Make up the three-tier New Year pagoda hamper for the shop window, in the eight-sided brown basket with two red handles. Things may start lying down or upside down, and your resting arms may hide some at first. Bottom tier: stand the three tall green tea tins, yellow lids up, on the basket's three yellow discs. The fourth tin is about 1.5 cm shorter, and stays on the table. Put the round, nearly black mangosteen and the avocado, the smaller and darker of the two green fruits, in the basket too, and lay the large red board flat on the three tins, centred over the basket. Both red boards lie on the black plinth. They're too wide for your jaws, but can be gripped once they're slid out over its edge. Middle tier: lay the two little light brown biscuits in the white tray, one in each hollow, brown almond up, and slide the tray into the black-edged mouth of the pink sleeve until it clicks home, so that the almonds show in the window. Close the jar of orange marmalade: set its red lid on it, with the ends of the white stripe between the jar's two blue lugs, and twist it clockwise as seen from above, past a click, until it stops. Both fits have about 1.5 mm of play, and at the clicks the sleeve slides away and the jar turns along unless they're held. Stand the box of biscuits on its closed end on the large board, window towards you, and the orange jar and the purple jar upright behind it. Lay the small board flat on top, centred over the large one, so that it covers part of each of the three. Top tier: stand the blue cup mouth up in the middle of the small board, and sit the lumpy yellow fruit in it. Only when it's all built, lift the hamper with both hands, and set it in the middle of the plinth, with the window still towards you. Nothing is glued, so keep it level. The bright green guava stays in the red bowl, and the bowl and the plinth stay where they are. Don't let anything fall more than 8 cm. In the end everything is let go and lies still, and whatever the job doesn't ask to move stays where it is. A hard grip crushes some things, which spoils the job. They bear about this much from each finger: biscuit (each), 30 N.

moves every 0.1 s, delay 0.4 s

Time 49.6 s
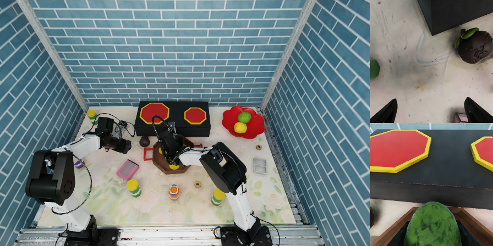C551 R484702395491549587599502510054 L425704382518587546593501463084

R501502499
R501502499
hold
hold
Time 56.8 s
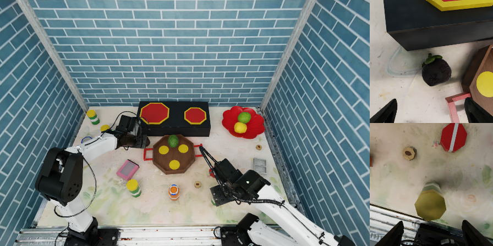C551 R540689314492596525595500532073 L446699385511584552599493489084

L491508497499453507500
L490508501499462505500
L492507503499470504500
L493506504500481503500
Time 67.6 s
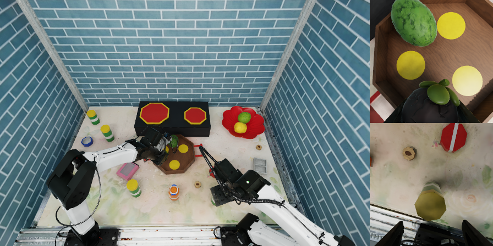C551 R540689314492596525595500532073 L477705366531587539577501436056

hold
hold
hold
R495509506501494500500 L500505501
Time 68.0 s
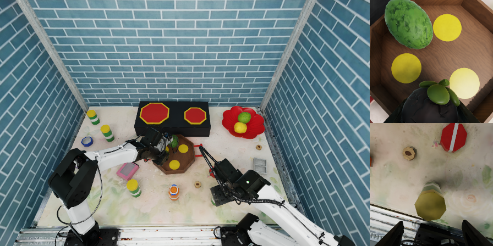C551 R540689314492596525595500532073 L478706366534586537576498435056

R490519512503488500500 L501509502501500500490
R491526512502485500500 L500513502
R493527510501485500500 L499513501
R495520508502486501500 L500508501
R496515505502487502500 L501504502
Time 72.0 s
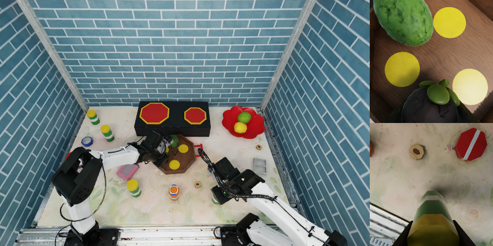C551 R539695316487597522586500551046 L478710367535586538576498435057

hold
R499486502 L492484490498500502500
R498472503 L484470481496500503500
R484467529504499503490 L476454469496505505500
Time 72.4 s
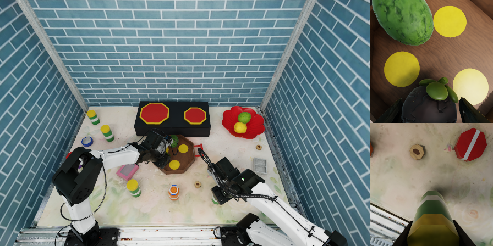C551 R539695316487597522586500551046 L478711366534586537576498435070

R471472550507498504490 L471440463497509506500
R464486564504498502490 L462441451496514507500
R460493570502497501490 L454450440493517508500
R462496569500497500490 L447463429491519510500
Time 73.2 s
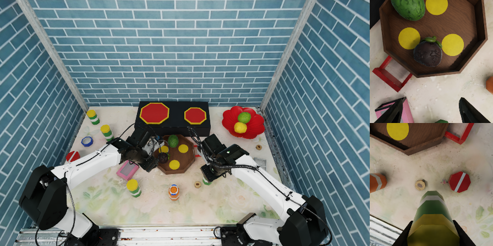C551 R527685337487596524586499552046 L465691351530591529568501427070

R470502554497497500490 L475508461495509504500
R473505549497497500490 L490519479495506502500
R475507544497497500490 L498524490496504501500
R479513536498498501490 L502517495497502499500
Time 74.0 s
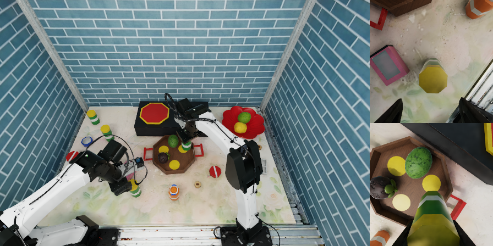C551 R503683379487596526583497555046 L444688324522597513551500414070

R501516496496499501490 L502501497
R501512498497499501490 L501501497
R500510498 L501500498
R500510498
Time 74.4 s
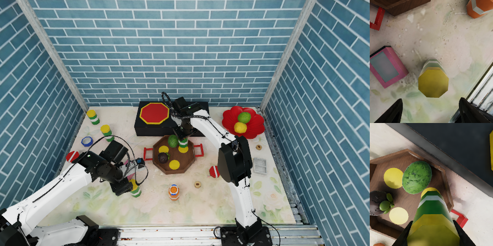C551 R500688384487596525583497556046 L444689325522597513550500414070

R500511498
R501510498
R501507499
R500505499
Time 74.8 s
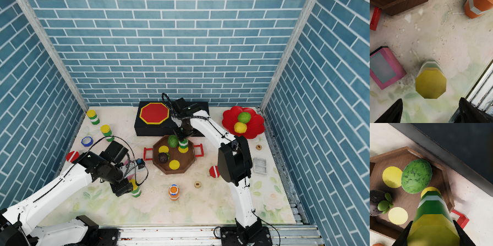C551 R500689384487596524583497556046 L445689324523597512550498413070

R499502499
hold
hold
hold
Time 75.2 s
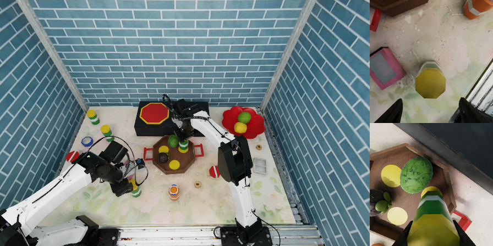C551 R501691384486596522583499556046 L445689324524596512550499413070

R499504501501500500490 L504509506502501500500
R498509502 L509518512504501499500
R499512501 L510526511503502499500
R499512500 L509528509501502500500
R499509500 L507524506500502501500
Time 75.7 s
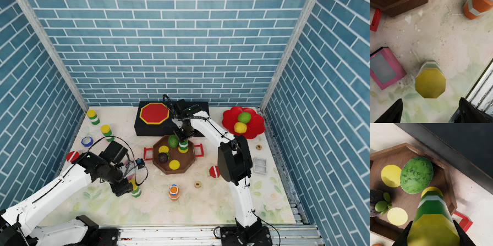C551 R501692384486597522583499556046 L445689324524596512550499413070

R498504501 L506520503500503501500
R498500502 L505514501
R498500502 L504510500
R498500502 L503506500
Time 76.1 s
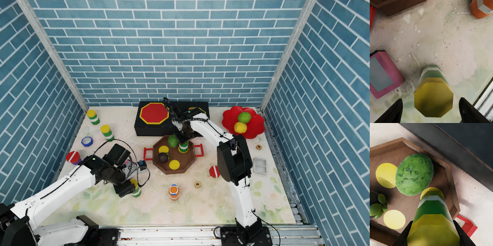C551 R501696383486597521583499556046 L446696326524596513550499413070

R498500502 L503505500
R498500502 L502505499
R498500502 L502505498
R498500502 L502505498498501502463
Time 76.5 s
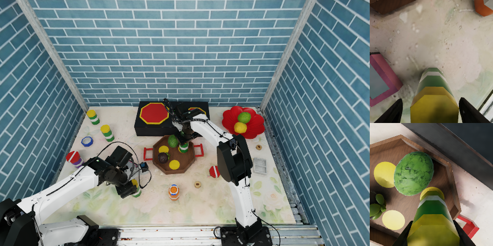C551 R501697383486597521583499556046 L446700326525596513549499413070

R498500502 L501504499498501502463
R498500502 L500502500499500501480
R498500502 L499501500500500501489
R498500502 L499501500499500501489
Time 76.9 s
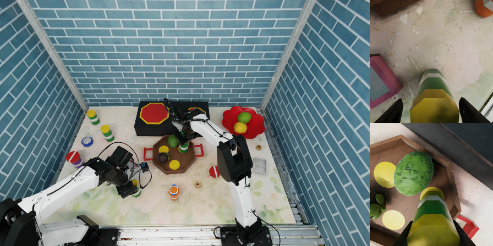C551 R501697383486597521583499556046 L447700326525596513548500412062

R498500502 L499501500499500501489
R498500502 L498492498
R498500502 L497483497498500502490
R498500502 L498480498
R498500502 L500479501500500500490
R498500502 L501484504
R498500502 L501488503502500499490
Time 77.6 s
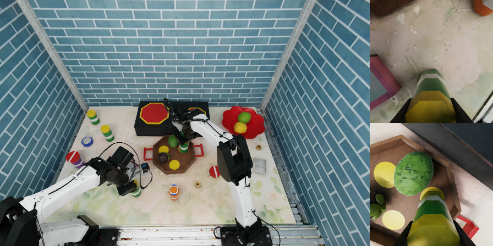C551 R501697383486597521583499556046 L447701325524596512548499412046

R498500502 L502489504503500499490
R498500502 L502489505503500498490
R498500502 L502489506503500498490
R498500502 L503489506503500498490
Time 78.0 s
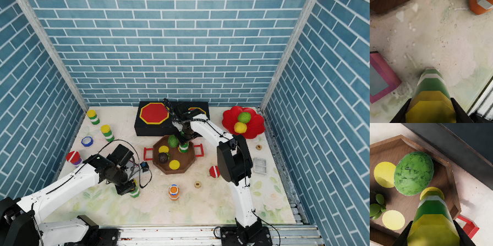C551 R501697383486597521583499556046 L447698325523597509548497412046

R498500502 L503489505503499498490
R498500502 L502490505503499498490
R498500502 L501493503
R498500502 L500495501
R498500502 L500497500
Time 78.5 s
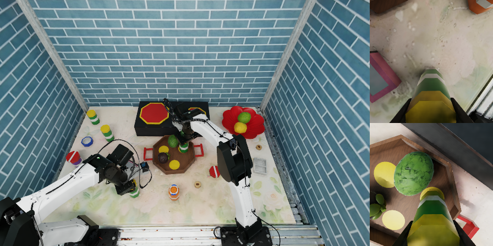C551 R501697383486597521583499556046 L447697325523597509547497412046

R498500502
R498500502
R498500502
R498500502
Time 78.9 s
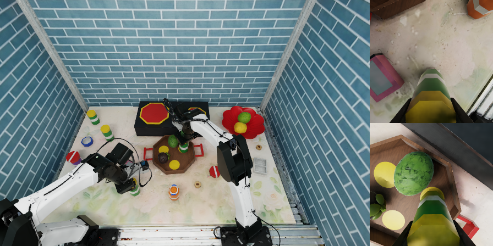C551 R501697383486597521583499556046 L447695326524596511547499412046

R498500502501500501527
R498500502501500501527
R498499502501500501519
hold
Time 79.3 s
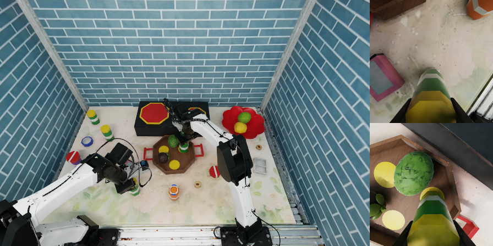C551 R501697383486597521583499556046 L447695326524596512547499412046

hold
R501500498
R507477491499502498500
R513454485499504498500
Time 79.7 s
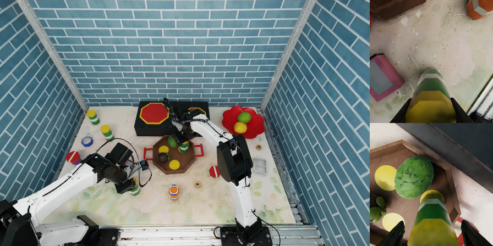C551 R500697384485596523582499557071 L447695326524596512547499412046

R517436487505506500500 L497490499498498503490
R518422494513508503500 L493479497496496505490
R528425490517510507500 L499463506498494506490
R539438486518512508500 L506456514499492506490
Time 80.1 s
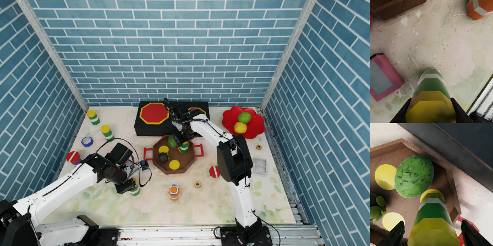C551 R501697383486597521583499556071 L447695326524596512548499412046

R553458478515512507500 L525465526499492505490
R557466478515511507500 L541476535498493504490
R560470477516511507500 L552492541497493504490
R562472475517512507500 L557501545498494504490
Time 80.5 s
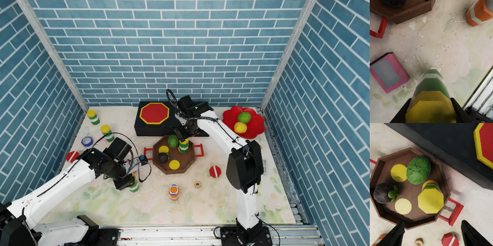C551 R506678378483594530585499552071 L448685328523596514551501414046

R560474476517511506500 L559506548500494502490
R557476479517510506500 L561508550502495501490
R543491492514508505500 L561517549503496498490
R530505502510506504500 L562526548504497496490
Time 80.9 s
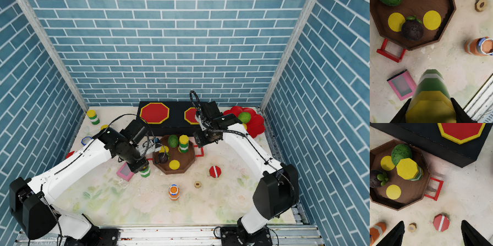C551 R526671368483589542592499540071 L463675341521596516555502416046

R511518509504502502500 L542537529501499497490
R501523511501500501500 L526543513499501499490
R497512511 L508535499497501501490
R498502509 L500529493496501502490
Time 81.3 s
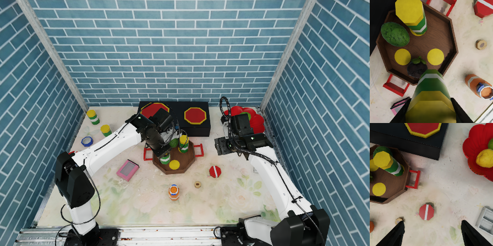C551 R545668360485582555596499527071 L484677357523596519558502418046

R498494508504500501500 L500523493497501502490
R498492507504500501500 L501517495497501502490
R499493506503500500500 L503512497
R499493505503500500500 L503510498
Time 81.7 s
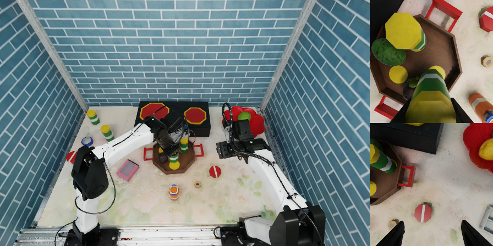C551 R547676360485583553597501526071 L491686362524595519558502419046

R499494505 L503510498
R499494504 L503510498
R500495503 L503510498
R500495503 L502509498
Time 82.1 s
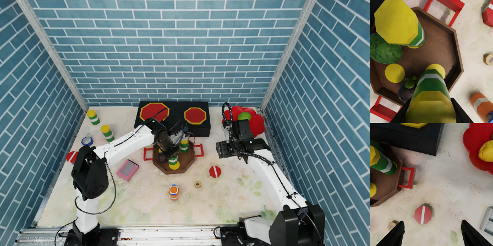C551 R547676361485583554597501526071 L490689361523596517558501419046

R501496502 L501508498
R501496502 L500505499
L499502499
L499502499
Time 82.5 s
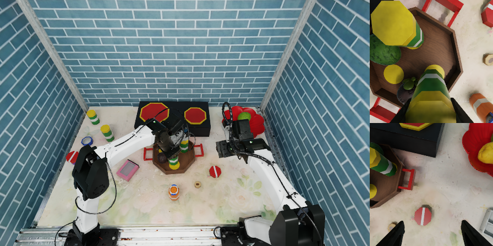C551 R546676362485582555597500526071 L491689361523596517558501418046

L499502499
hold
hold
hold
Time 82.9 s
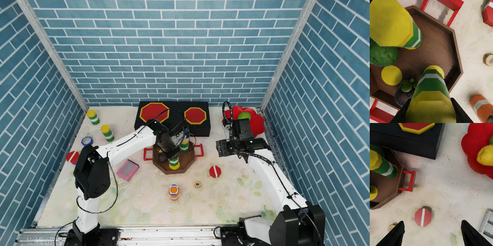C551 R546675362485581556597500526071 L491691361522596516557500418046

hold
L501505500501500499490
L503510501
L503512499
L504508500
L504505501
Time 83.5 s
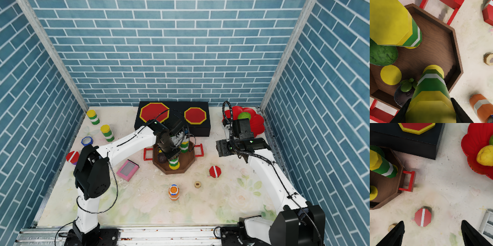C551 R546674362485581556597500526071 L491691360522596516557500418046

L502503501
L502500502
L502499502
L502499502
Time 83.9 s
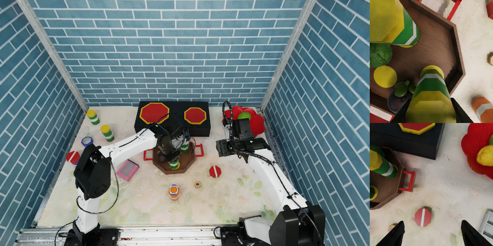C551 R546674363485581556597500526071 L491696359522596515557500418046

L502499502
L502499502
L502499502
L502500502
L502499502
L502499502501500499527
L502499502501500499527
L501499501501500499519
hold
L498500498
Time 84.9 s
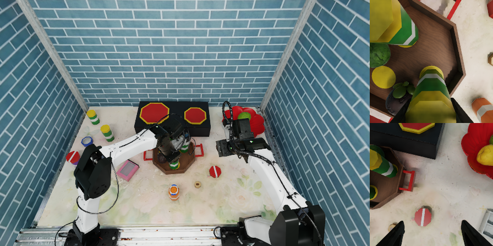C551 R546675362485581556597500526071 L491696359522596515557500418050

L498498499
L491470493
L484443488
L479426485499500498500
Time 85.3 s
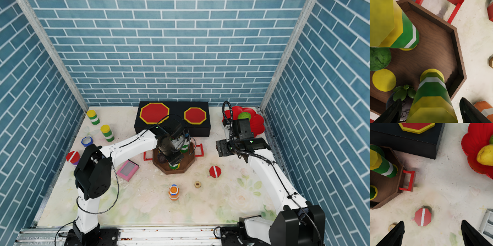C551 R546675362485581556597500526071 L492697360523596517557500418072

L478416486500501495500
L462429494500501495500
L446447503498500498500
L430473515497498501500
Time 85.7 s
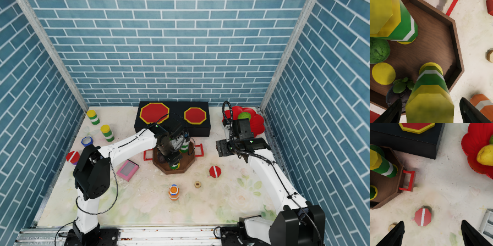C551 R546675362485581556597500526071 L490692358521597514557500418072

L426486522497497502500
L428490527499498500500
L431490530501498500500
L431490529502498499500
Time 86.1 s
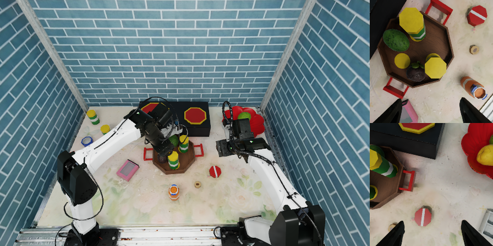C551 R546675362485581556597500526071 L480672358527595516559497419072

L432489529502498499500
L433490529502498499500
L433494530501498500500
L433501529499498500500
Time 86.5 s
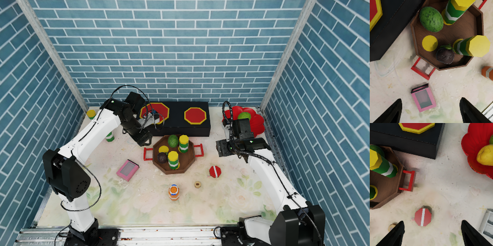C551 R546675362485581556597500526071 L457670369524596516566496425072

L432505528497497500500
L430506529498496500500
L429507529499496501500
L431514532501495502500
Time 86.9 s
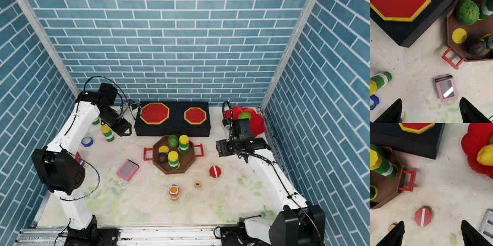C551 R546675362485581556597500526071 L434667380523595521573498431072

L433521536503494504500
L454537529500495503500
L473548523498495502500
L489547512496497502500
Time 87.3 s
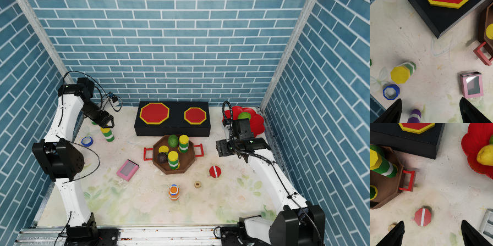C551 R546675362485581556597500526071 L413669390521595523578498438072

L496543506495499501500
L497528505497499501500
L497516505
L497509503
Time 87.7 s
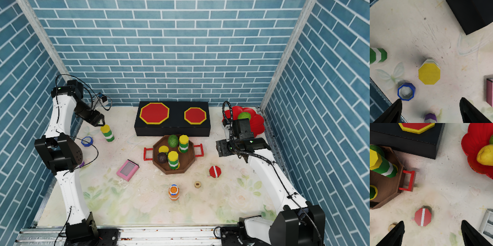C551 R546675362485581556597500526071 L396680399517595525583500445072

L497507501
L498507500
L498507499
L498507499
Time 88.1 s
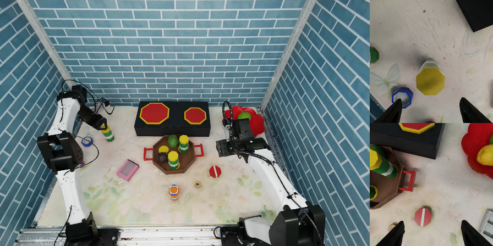C551 R546675362485581556597500526071 L396687400517596523584498445072

L499506499
L499504499
hold
hold
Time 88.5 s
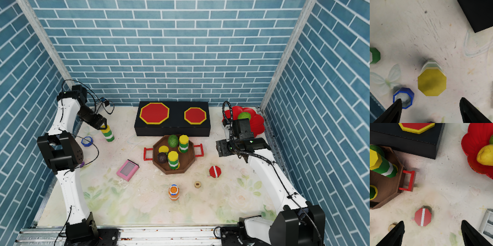C551 R546675362485581556597500526071 L395687401516596523584499445072

hold
L503507506502501501500
L506515513503501502500
L508522512
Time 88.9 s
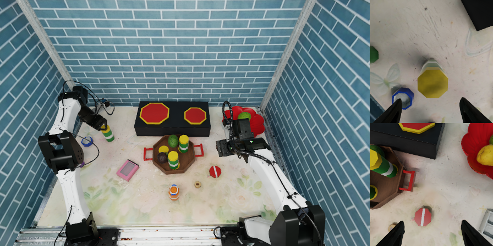C551 R546675362485581556597500526071 L395689401516596522584499446072

L507524511502501500500
L503523507501500500500
L499518506501499499500
L498512505
L499508505
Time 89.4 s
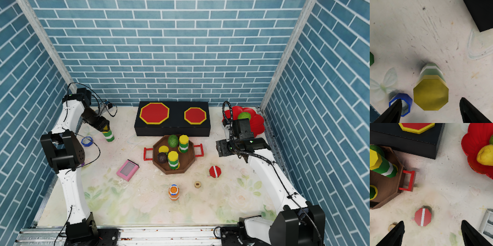C551 R546675362485581556597500526071 L397693402515596522583500445072

L499504504
L499502503
L499501502
L499501502
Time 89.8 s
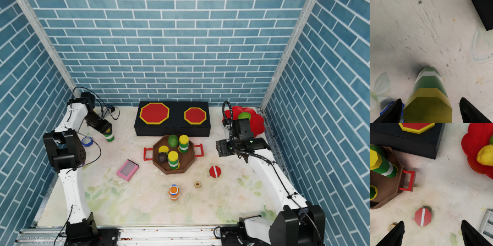C551 R546675362485581556597500526071 L398700403515597520583498445072

L499501502
hold
L500501501500500499461
L501501500500500499461
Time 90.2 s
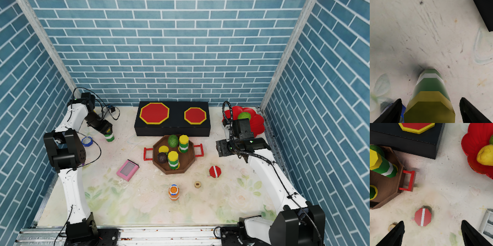C551 R546675362485581556597500526071 L398701403515597521583499445072

L501500500500500500480
L501499500500500500489
L501499500500500499488
L500499500500500500488
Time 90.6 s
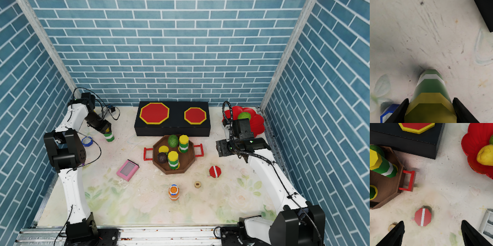C551 R546675362485581556597500526071 L398701404515596521583499445050

L502491497499500499490
L503482494497500499490
L502479496499500499490
L501477500
L500481502
L499483505503500500490
L500488504
